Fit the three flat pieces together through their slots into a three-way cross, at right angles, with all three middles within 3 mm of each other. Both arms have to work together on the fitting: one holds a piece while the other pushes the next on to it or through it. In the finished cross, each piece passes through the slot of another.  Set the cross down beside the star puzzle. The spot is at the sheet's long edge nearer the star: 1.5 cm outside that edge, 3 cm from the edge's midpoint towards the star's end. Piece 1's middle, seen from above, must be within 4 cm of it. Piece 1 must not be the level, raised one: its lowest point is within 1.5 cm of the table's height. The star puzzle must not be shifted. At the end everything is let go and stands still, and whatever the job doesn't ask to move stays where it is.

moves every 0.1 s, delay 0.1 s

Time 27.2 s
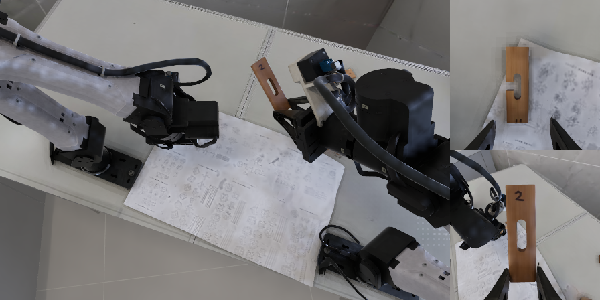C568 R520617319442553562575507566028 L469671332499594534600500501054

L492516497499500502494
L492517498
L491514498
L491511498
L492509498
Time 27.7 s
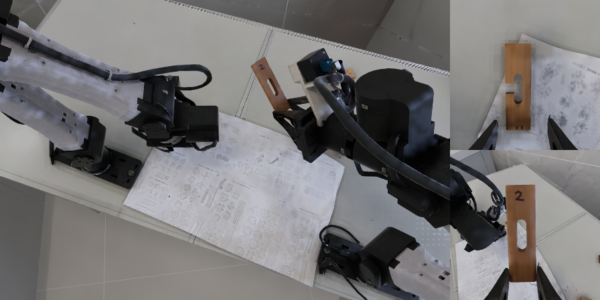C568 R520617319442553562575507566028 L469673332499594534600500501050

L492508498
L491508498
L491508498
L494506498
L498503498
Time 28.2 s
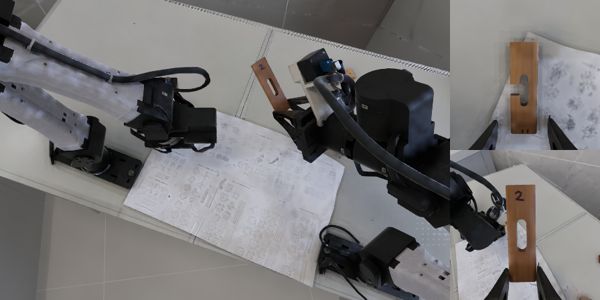C568 R520617319442553562575507566027 L467675332498594534600502501050

L499502498
L499501498
L499501498
hold
hold
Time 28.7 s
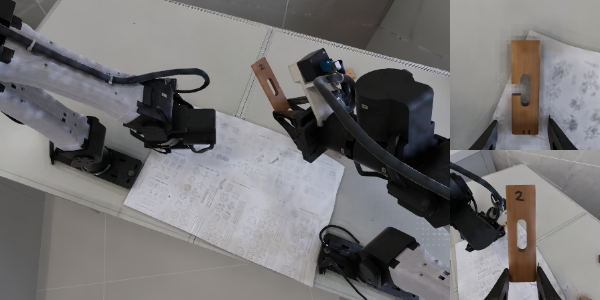C568 R520617319442553562575507566027 L467675332498594534600502501050

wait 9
L500500500500500500460
L500500500500500500460
L499500500500500501472
L500500500500500501474
L500500501500500500474
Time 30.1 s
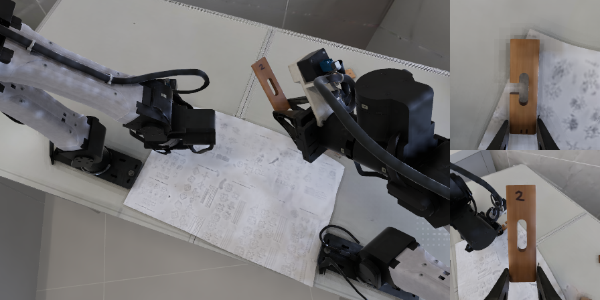C568 R520617319442553562575507566027 L467675331498594533600501501027

L500500501500500500474
R500499507504498499490 L501488500
R500499514507496498490 L502476500
R501499521511494496490 L512463501500503496490
R501501523514491494490 L529453503500507488490
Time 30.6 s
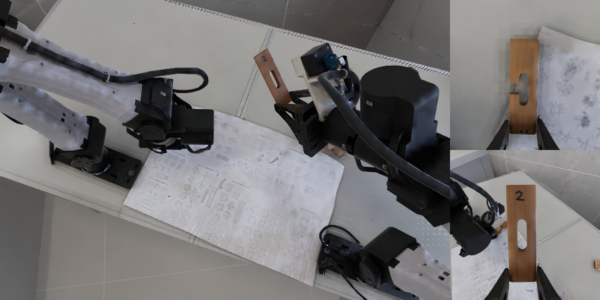C568 R521614324441546567576502565027 L464672330493595531600507501027

R499506517511491493490 L529460504501507488490
R501507517513489491490 L533475504501512487490
R503503522517488491490 L538487505502516486490
R507502526520488489490 L544489506503520484490
R507506523520487487490 L541490507505522485490
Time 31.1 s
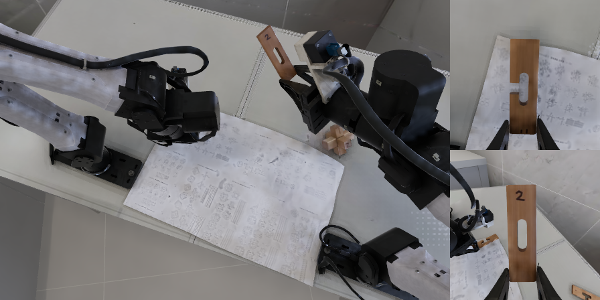C568 R525613337440533573570478568027 L480664330520594529597484484027

R509506520520487486490 L536491508507522487490
R511505518521488485490 L533490508509522487490
R512505516521489485490 L532486508510522487490
R513504515522489485490 L531484509512521487490
R515506513521490484490 L530481510514520487490
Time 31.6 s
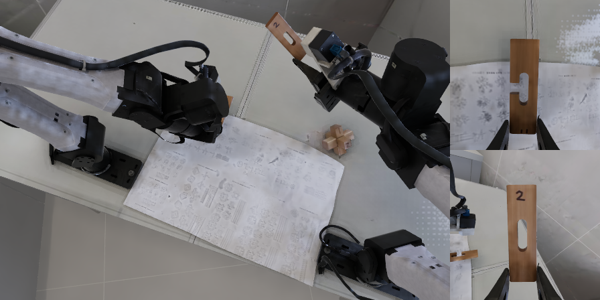C568 R531612346439522576560451563027 L494662331545585527586468460027

R516507511520491483490 L528480510515520487490
R516506508520492483490 L525476510517519487490
R516506507521492483490 L524474510518518487490
R517507505520493482490 L522472511519516487490
R518509504519493482490 L521471511520515487490
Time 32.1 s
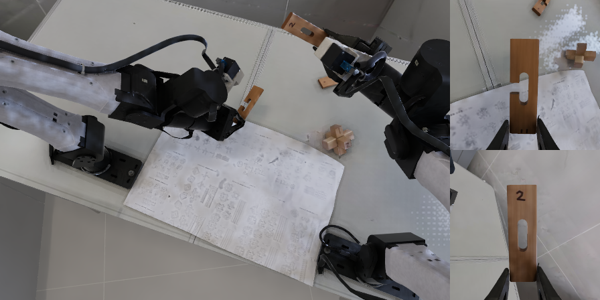C568 R540612352439512579546424546027 L506655334567569526566461435027

R518508502519494482490 L518469511522514487490
R518509501519494482490 L516468511523513487490
R518510499519495481490 L513466511523512488490
R518510498518495481490 L512465511524510488490
R518510497518496481490 L510463510525509488490
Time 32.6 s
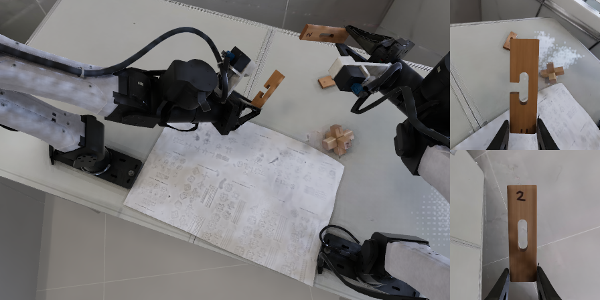C568 R550612354440502580526406522027 L514644336584547528546468417027

R518510496518496481490 L507463510525508488490
R517511494517497481490 L504463510526507488490
R515511493516497481490 L503462509526506488490
R500505493513497483490 L500462508527504488490
R486500494510497486490 L498461508527503488490
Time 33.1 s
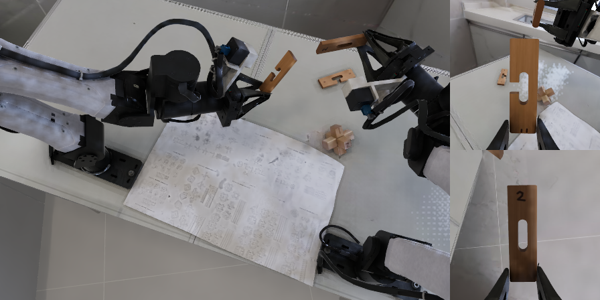C568 R558613352440497580503400499027 L517631339593522529532486406027

R477495494507498491490 L496464507525501490490
R475492494505498494490 L495467507523500491490
R484495498502501497490 L496476506517500494490
R488497500 L496481506513499496490
R489497500 L496483505510499496490
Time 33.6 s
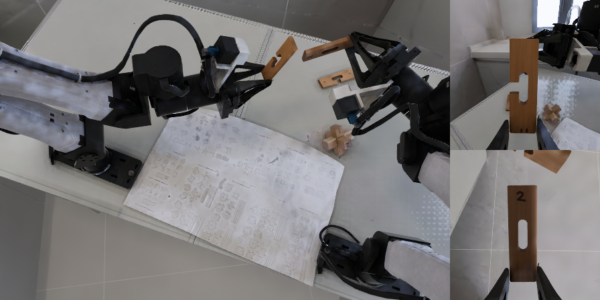C568 R550611350437497577496400493027 L517623340595506529529506404027

R489496499 L496481505508498494490
R492497500 L497483505507498495490
R493498500 L497486505505498496490
R493499500 L497488505504498497490
R492498499 L497488505503498497490
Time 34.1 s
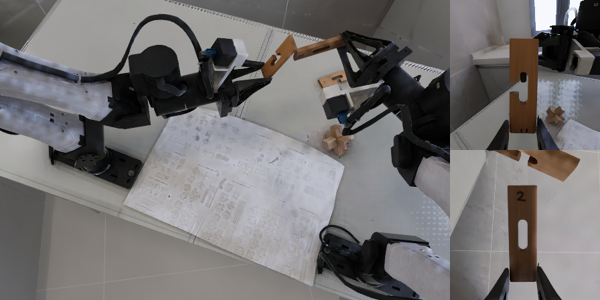C568 R546610349437497578496400493027 L516621340596503529528510405027

R491497498 L497488505503498496490
R492497498 L498488505503498496490
R495498500 L498491504502498497490
R498500501 L499495503
L499495502
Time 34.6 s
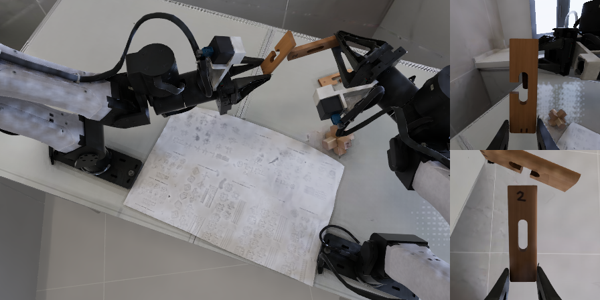C568 R544609349438496578496400492027 L516619340596500530529511405027

L500497502
R498501501 L500497502
L500498502
hold
hold
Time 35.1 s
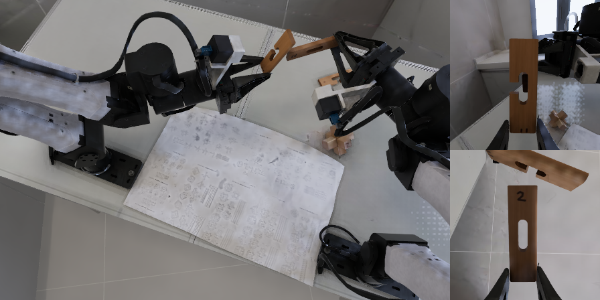C568 R544609349438497579495400493027 L516619341595499530530512405027

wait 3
R500498500
R500498500
R498499499501502502490
R497501497501504503490
R497501497501504503490
R498504498498503503490
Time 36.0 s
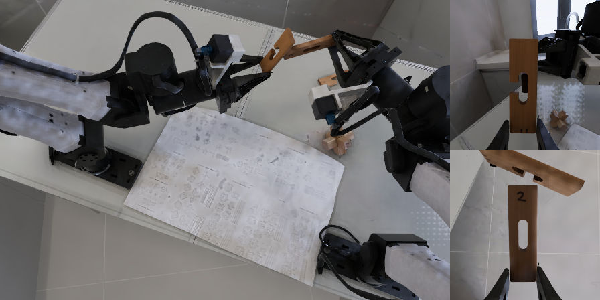C568 R542608348439495579495401491028 L516619341595499530530512405027

R499504499498502502490
R499504498498502502490
R500504498498501502490
R501505499498501502490
R501507499497501502490
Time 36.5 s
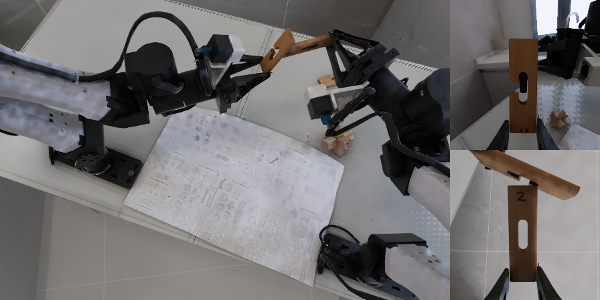C568 R541608348441494580496401490028 L516619341595499530530512405027

R501507499497501502490
R500507498497500502490
R500506498
R500503499
hold
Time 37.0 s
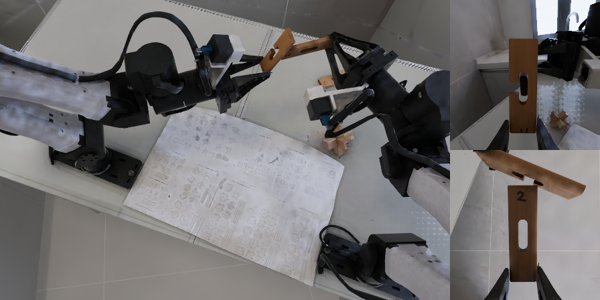C568 R541609348441496581497400493028 L516618341595499530530512405027

hold
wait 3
R499500499
R498499499
R497498499
R496498499
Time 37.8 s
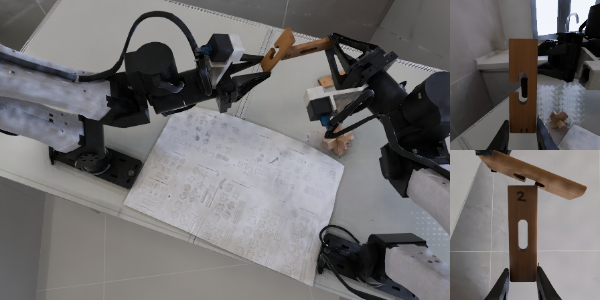C568 R541609347441495580498400492028 L516618341595499530530512405027

R496498499
R496498499
R495497499
R494497498
R494497498
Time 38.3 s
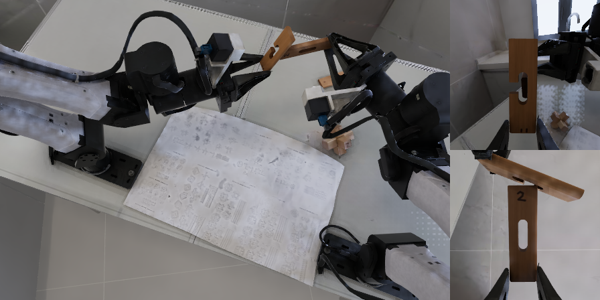C568 R541609348443496582498400493028 L516618341595499531531512406027

R494497498
R495497498
R495497498
R495497498
R495498498
R495497499
R495497499
R496497499
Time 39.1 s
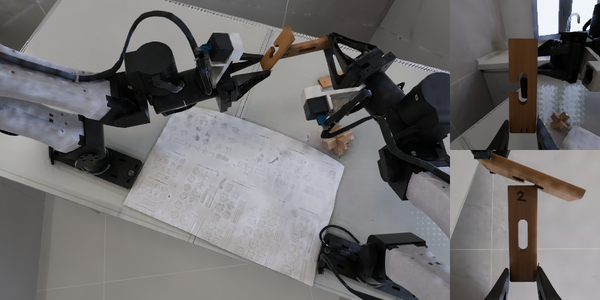C568 R541609348443496582498400494028 L516618341595499531531512406027

R496497499
R496497499
R496497499
R496497499
R496497499
R497497499
R497497499
R497498499 L501502499
R497499499 L501502499
R503500501
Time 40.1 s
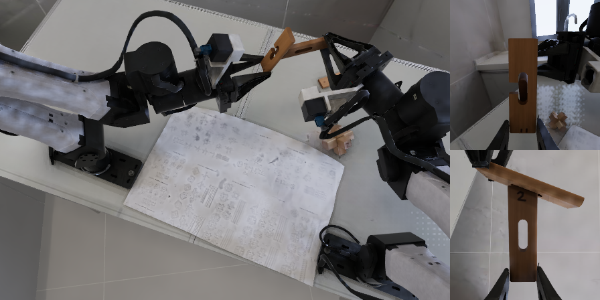C568 R539608347441495580497400492028 L516618340596498529529512405027

R504501502 L500502502
R504501501 L499502502
R504500501 L499502502
R504499500500502500490 L499501503
R504497499 L499502503
R504496498501501499490 L499501502
R503495497
R502494497502501501490 L499501502
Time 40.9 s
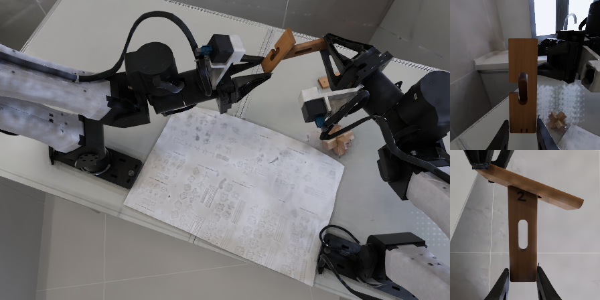C568 R539608347441496580497400493027 L516618340596499529529511405027

R502495497501501503490 L499501502
R502496497500501506490 L499501503
R502499497499500510490 L499501503
R501504497496500514490 L499502503
R500513498492500517490 L499505502
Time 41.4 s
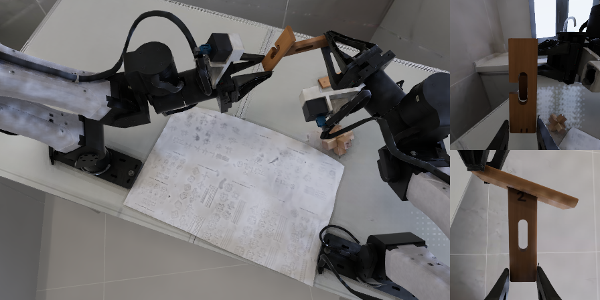C568 R538606346440491580501400490027 L516616340596497529529511405027

R499515498491500519490 L499506502
R498515498492500519490 L499506502
R497514498493500518490 L499505502
R498513498493501515490 L499505502
R498511498494501513490 L499504502
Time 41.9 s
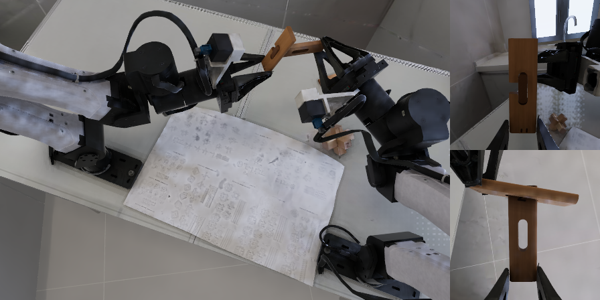C568 R537611346440485579519402496027 L516617340595498530530512405027

R498509498496502512490 L499502501
R497509499496502512490 L499502501
R499509499496502510490
R503507499496503508490
R506506499496504506490
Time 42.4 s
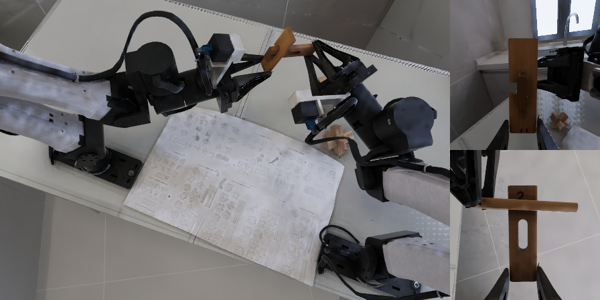C568 R534612346440480578529404498028 L516618341595498530530512405027

R506505498497504504490
R507505498498504503490
R507504498498504503490
R506503499498504503490
R506502500499504502490
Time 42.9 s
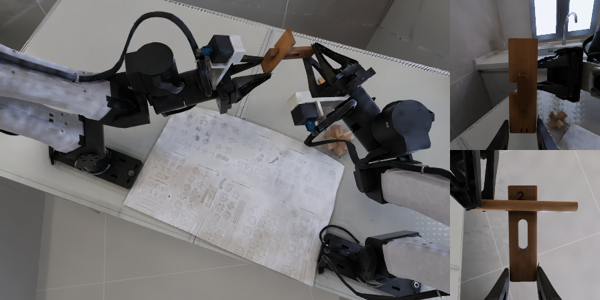C568 R534614346441481579531405500028 L516619340596499529529512405027

R506500500500503502490 L500498501
R505499501 L500497501
R504499501 L500497502
R503499502 L499498502
R503498501 L499498502
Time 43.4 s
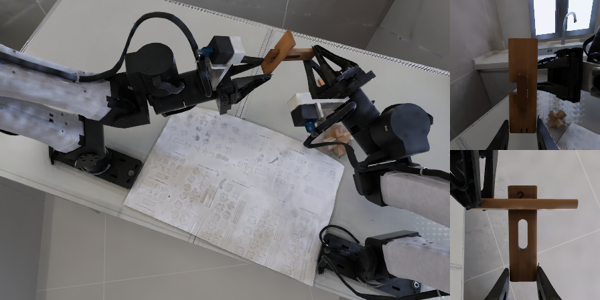C568 R534614345442480579532405500028 L516619340596499529529512405027

R502498501 L500498502
R501498501 L500498502
L500498501
hold
hold
